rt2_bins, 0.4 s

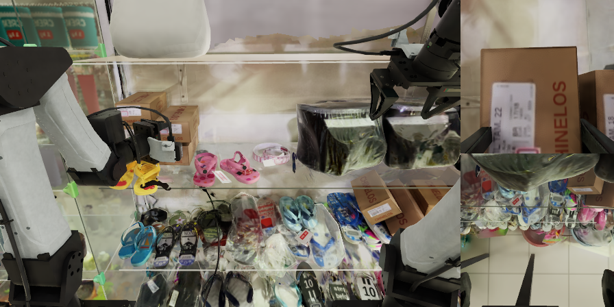R 197 -312 219, 47 2 -89, 3 -100 0, 95. L 400 170 108, 85 -52 1, 2 1 -100, 58. Camera -250 -3 336, 91 1 -41, 0 -100 -1

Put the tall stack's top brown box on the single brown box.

0 130 111 86 148 120 102 37 128 130 118 129 133 124 122
